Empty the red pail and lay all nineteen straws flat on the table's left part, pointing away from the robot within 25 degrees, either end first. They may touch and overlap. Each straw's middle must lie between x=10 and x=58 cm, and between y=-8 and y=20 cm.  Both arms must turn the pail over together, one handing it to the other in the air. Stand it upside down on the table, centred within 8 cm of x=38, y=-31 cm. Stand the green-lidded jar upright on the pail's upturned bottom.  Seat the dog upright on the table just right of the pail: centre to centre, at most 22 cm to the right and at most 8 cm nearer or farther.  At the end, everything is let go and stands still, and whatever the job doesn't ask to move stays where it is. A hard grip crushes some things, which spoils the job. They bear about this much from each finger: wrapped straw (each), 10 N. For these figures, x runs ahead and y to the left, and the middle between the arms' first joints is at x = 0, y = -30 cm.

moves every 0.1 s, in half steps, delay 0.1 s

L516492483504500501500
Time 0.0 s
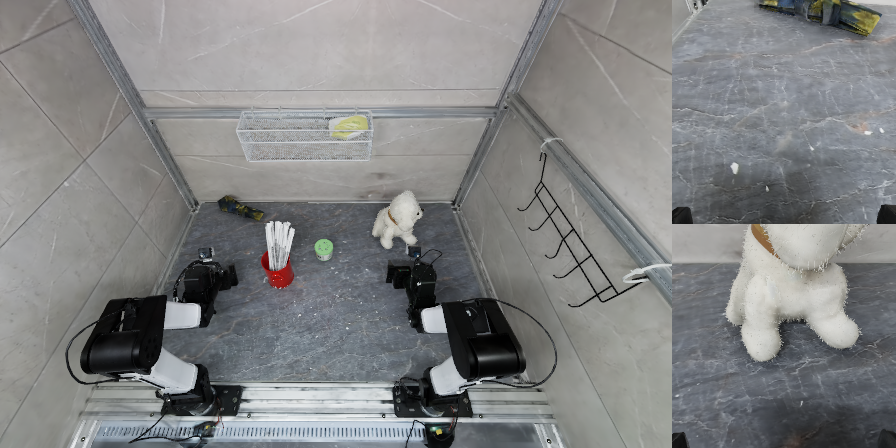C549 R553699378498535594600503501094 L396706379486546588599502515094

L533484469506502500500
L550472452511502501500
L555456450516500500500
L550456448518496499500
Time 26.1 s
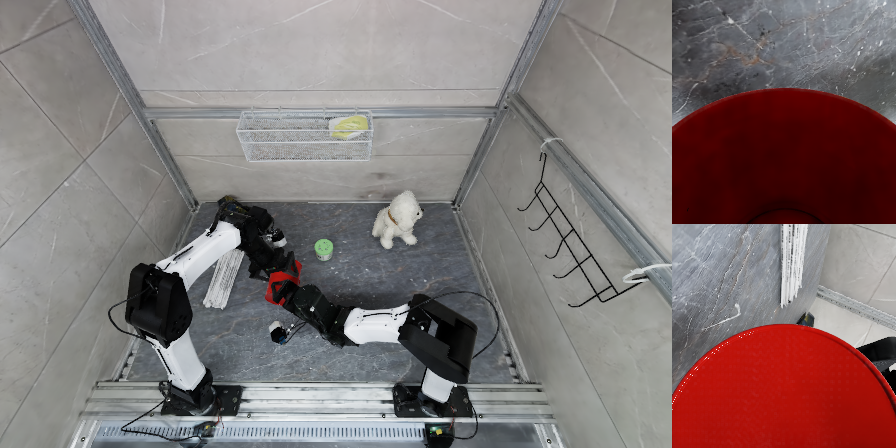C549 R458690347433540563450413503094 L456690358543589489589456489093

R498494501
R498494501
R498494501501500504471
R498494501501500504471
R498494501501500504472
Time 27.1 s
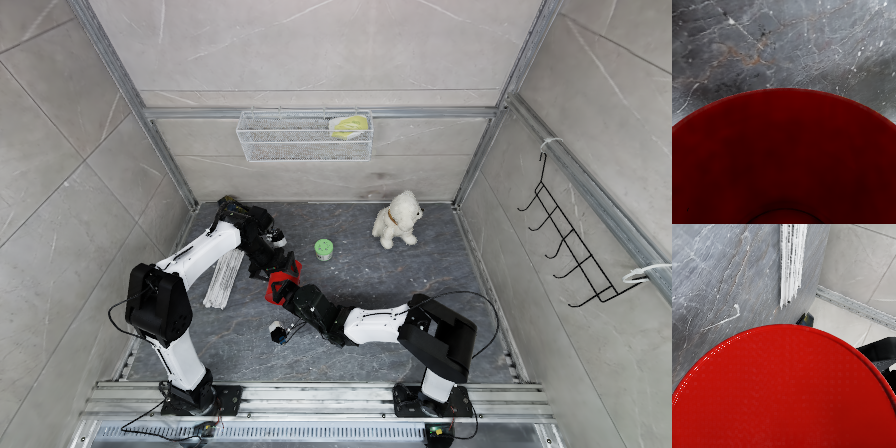C549 R458690347433540563451413503093 L456690358543590489589456489093

R498494501
R498494501
R498494501
R498494501
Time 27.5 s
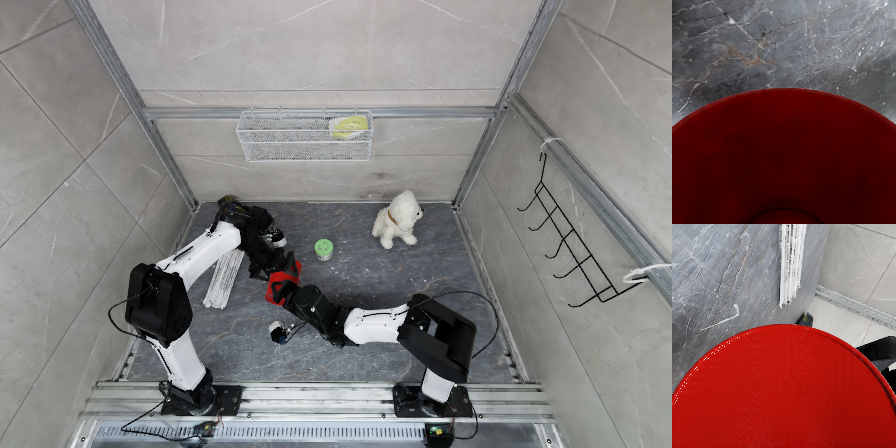C549 R458690347433540563451413503093 L456690358543590489589456489094

R498494501
R498494501 L499498498
R498494501 L498494499
R498494501 L490480501
R498494501 L483464505
R500496500 L468446504502502501500
R504504499496502499490 L457436503507504502500
R511514501485504498490 L441442497517506508500
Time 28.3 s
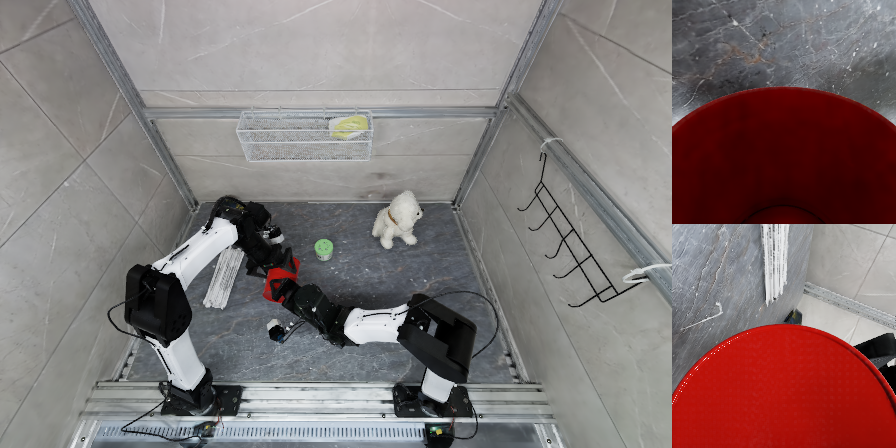C549 R457686348431534564456410501093 L455685359543590490589456490094

R517520502477508500490 L430448491526508514500
R525518510466514505490 L414456487539508521500
R530512513459520511490 L401466484549508529500
R533506514455522516490 L396480488552508534500
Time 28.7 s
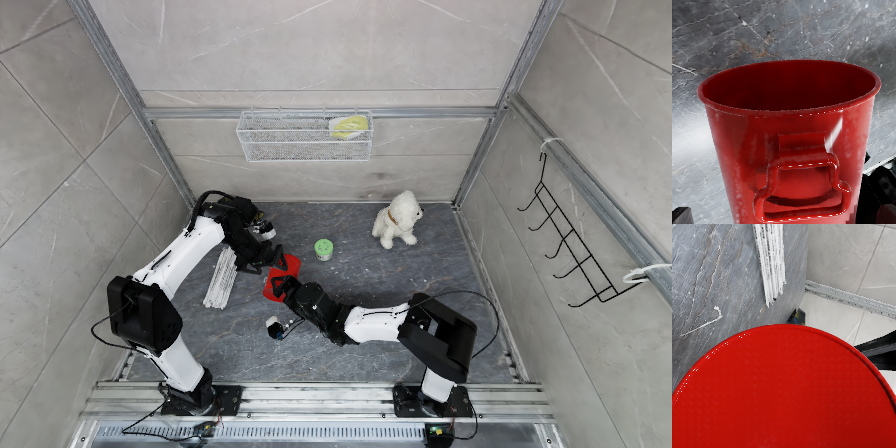C549 R458687349431536563461408510093 L448678356542591497589458483094

R532500512453524518490 L394484499557508537500
R535500516451526519490 L394486507557508537500
R534504512449524519490 L394484513561506538500
R534508510449524517490 L403482517557506535500
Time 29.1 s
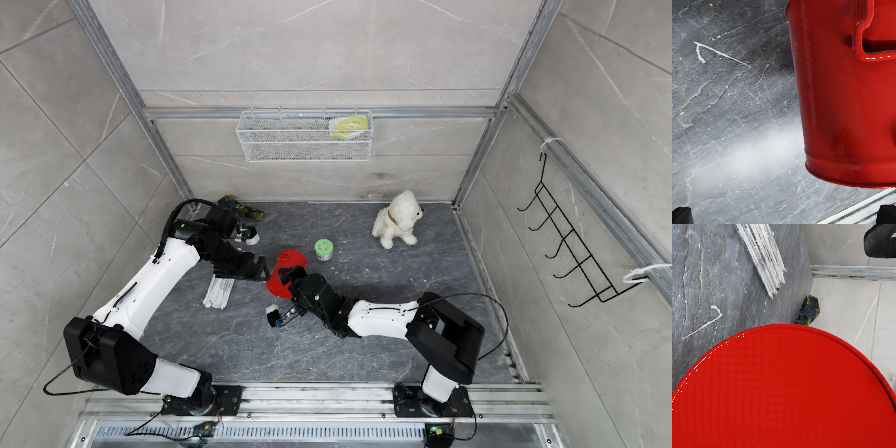C549 R460684353433538563477408531093 L436675351532593515592473472094

R536512509447524518490 L412482519552504534500
R535510507447524518490 L427482523545504530500
R534510505447524520490 L436486523538502527500
R534508505447522520490 L446488522531500523500
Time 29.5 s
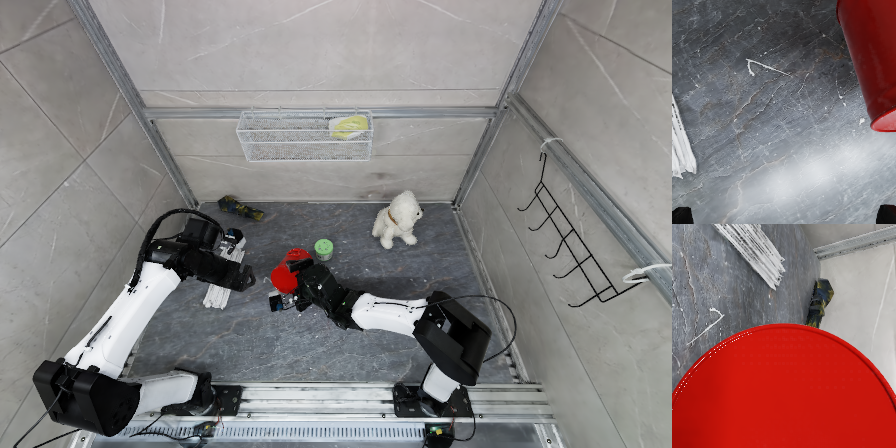C549 R464682356434542563495414552093 L428673349525591532593487464094

R532508504447522520490 L452488523526498520500
R532512504447522520490 L459488523521496517500
R532516502447522520490 L464490522519496516500
R531526500447522520490 L466490521516494514500
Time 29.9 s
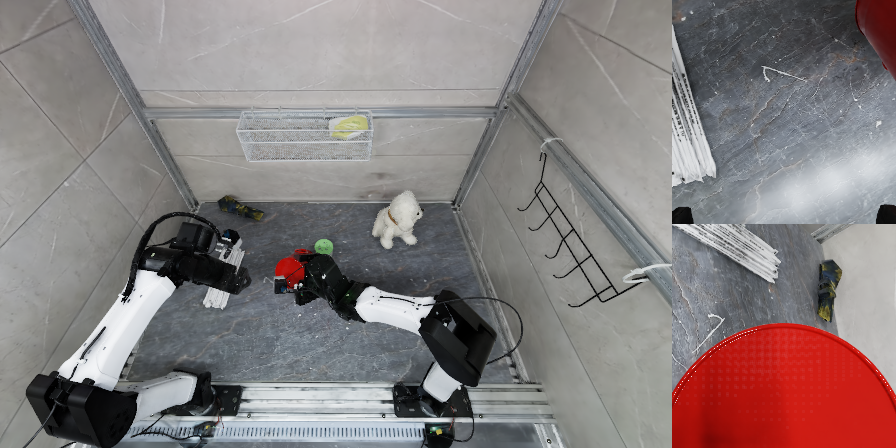C549 R467681359434545561513428568093 L425673350523590537592492462094

R531530498445522520490 L468490519516494514500
R529534499445524520490 L468490519514494513500
R527536499446524522490 L468490519514494513500
R527538499446522522490 L470490518514494513500
